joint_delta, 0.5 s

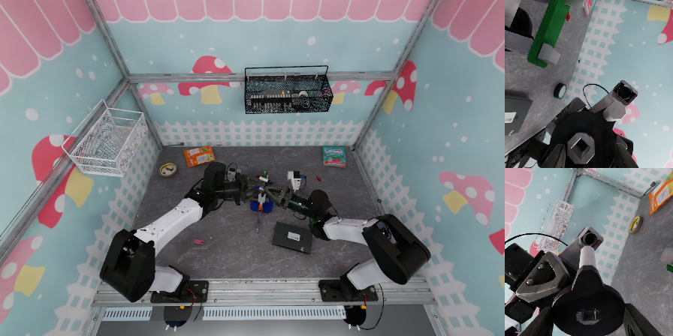R joints 32 87 29 63 -32 71, 295 -16 219, 43 90 7, 36 -10 -93, 58. L joints -28 80 53 2 41 -86, 303 19 231, 29 -90 -31, 31 -22 92, 40. Camera -125 46 876, 63 -1 -78, -1 -100 0

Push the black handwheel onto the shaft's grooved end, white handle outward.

R500500500500500500488 L495512500502500496497
